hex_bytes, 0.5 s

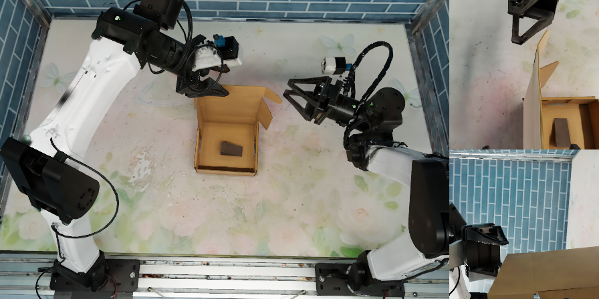R 147 627 380, -92 -5 39, -2 100 7, 45. L -1 587 374, 75 66 1, -5 7 -100, 51. Camera 839, 0 93 36, 100 0 0

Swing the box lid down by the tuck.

8067FA7F780080A80683780080B7FF7F97F87F7740
